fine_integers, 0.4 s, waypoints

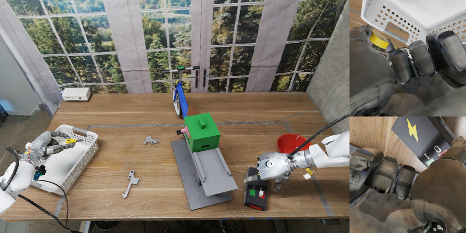R 457 -275 74, 20 -5 -98, -25 -97 0, 92, tips -51 -114 238, -50 -225 238, -11 -149 138, 9 -149 135, 27 -154 126. L 563 490 143, 49 -49 -72, 63 77 -10, 28, tips -52 149 232, -52 186 233, -27 152 133, -6 155 129, 17 164 122. Camera 30 38 850, 70 4 -71, 5 -100 0
45744,-27535,7420,30721,-3908,3206,9249,-5112,-11417,23762,-4967,-22486,23766,-1105,-14891,13836,862,-14946,13503,2743,-15424,12593,56255,48988,14257,7712,23012,-4364,2769,-5235,14911,23230,-5242,18591,23274,-2659,15205,13332,-577,15549,12903,1681,16381,12195

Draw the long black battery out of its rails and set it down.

45758,-27592,7406,30701,-3914,3206,9500,-5105,-11436,23768,-4959,-22464,23772,-1105,-14892,13836,862,-14946,13503,2743,-15425,12593,57536,54474,11479,8115,24200,-2294,0,-5223,14913,23228,-5239,18584,23273,-2659,15205,13332,-577,15549,12903,1681,16381,12195
